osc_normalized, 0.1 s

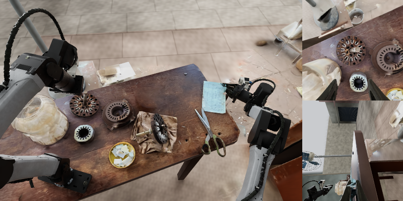R 626 -261 20, 44 90 -7, -1 -8 -100, 9. L 279 345 221, 37 21 -90, 23 -96 -13, 49. Camera -48 -48 772, 53 15 -83, 27 -96 0

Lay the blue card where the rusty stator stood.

[0.030, 0.143, 0.030, -0.014, -0.006, -0.020, 1.00, 0.000, 0.000, 0.000, 0.000, 0.000, 0.000, -0.08]
